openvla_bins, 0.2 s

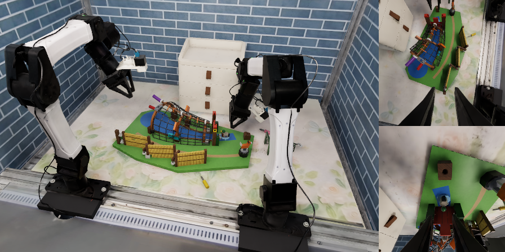R 168 -15 1018, -25 74 62, -6 63 -78, 36. L -202 -118 889, 49 70 51, -4 61 -79, 36. Camera 704, 0 -79 -62

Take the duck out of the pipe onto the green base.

126 130 129 128 128 127 99 128 128 128 128 128 128 103
